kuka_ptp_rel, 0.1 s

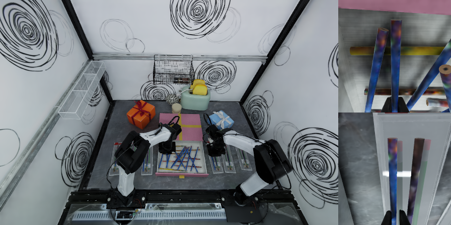R joints 24 95 54 -52 -1 20, 239 -204 31, -3 -1 -100, 5 -100 1, 11. L joints -42 110 73 -57 2 -41, 250 90 34, -6 0 -100, 2 -100 0, 6. Camera -117 97 884, 64 -2 -77, -1 -100 2

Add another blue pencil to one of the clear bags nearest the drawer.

R: PTP_REL {A1 1.40, A2 -0.25, A3 4.61, A4 -4.71, A5 -0.08, A6 2.27}
R: GRIP(10.9)
L: PTP_REL {A1 0.06, A2 -0.73, A3 1.88, A4 -2.82, A5 -0.02, A6 0.06}
L: GRIP(0.0)
